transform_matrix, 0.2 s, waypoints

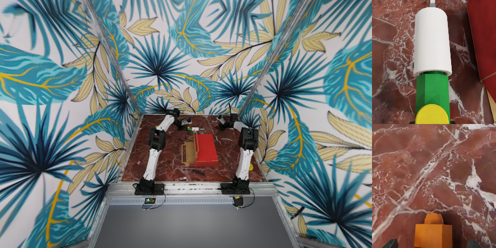R 559 -287 39, 49 53 -69, 74 -67 1, 57. L 475 37 96, -2 -71 -70, -100 2 2, 26. Camera -105 62 890, 63 -2 -78, -1 -100 2
right matrix: 0.459 0.742 0.490 0.559 0.515 -0.671 0.534 -0.287 0.724 0.007 -0.689 0.039; gripper: 0.057
left matrix: 0.002 -1.000 -0.023 0.475 -0.705 0.015 -0.709 0.037 0.710 0.018 -0.704 0.096; gripper: 0.026

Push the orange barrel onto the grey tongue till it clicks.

right matrix: 0.488 0.725 0.487 0.563 0.511 -0.689 0.515 -0.286 0.708 -0.002 -0.706 0.025; gripper: 0.058
left matrix: 0.001 -1.000 -0.023 0.475 -0.703 0.016 -0.711 0.037 0.711 0.017 -0.703 0.095; gripper: 0.000
